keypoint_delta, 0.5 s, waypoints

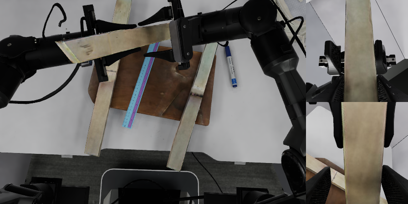R -11 523 255, -89 45 5, -18 -46 87, 56. L -42 490 240, 97 9 22, -16 -47 87, 37. Camera 859, 0 98 22, 100 0 0

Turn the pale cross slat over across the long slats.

R500499503492476554512528456 L500500500507517466495482531
